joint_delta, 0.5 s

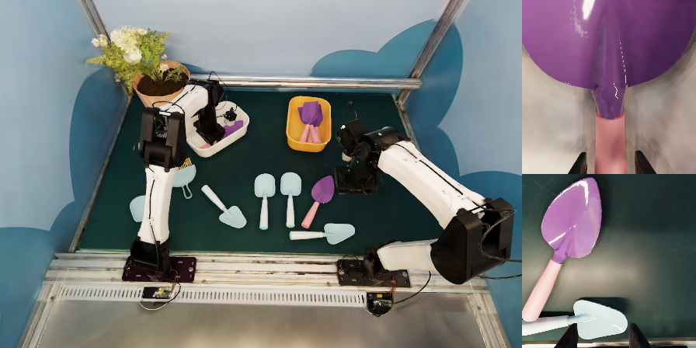R joints 24 74 60 -71 2 23, 205 -232 126, 9 -2 -100, -1 -100 2, 39. L joints -11 139 119 -71 0 31, 454 205 22, -2 0 -100, -70 -72 1, 34. Camera -189 27 820, 54 -1 -84, 2 -100 2

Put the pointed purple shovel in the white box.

R085494474571468047501 L468408570380501435501
